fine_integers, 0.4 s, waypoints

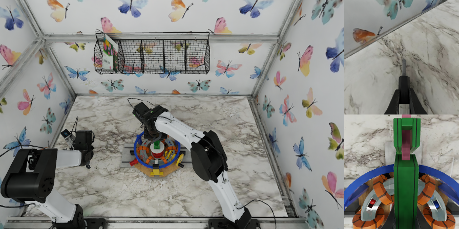R 369 11 110, 30 -1 -95, 0 -100 2, 22. L 343 410 48, 52 60 -61, 77 -64 1, 15. Camera -122 -60 883, 63 0 -78, 0 -100 0
36880,1144,10951,30899,62,4790,2199,34294,40994,4761,-22949,-10764,-11351,1478

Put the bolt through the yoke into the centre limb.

36852,1138,10924,30899,65,4769,1888,37561,30022,18699,-27332,-4982,-13080,0
